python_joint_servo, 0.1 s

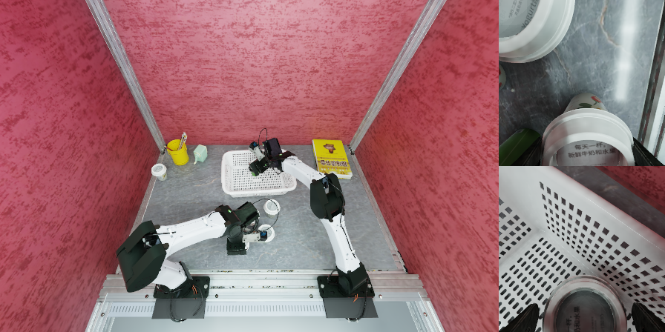R joints 28 139 118 -27 -11 -13, 542 18 82, 49 47 -74, 70 -71 1, 82. L joints -54 82 51 -52 4 36, 141 93 69, 1 -14 -99, -100 0 -1, 71. Camera -121 63 891, 63 -1 -78, 0 -100 1
right.servo_j([0.488, 2.429, 2.067, -0.474, -0.185, -0.229])
right.gripper.move(0.082)
left.servo_j([-0.938, 1.433, 0.891, -0.900, 0.063, 0.624])
left.gripper.move(0.071)

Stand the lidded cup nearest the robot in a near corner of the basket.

right.servo_j([0.488, 2.425, 2.098, -0.536, -0.188, -0.226])
right.gripper.move(0.081)
left.servo_j([-0.941, 1.421, 0.924, -0.932, 0.091, 0.617])
left.gripper.move(0.067)
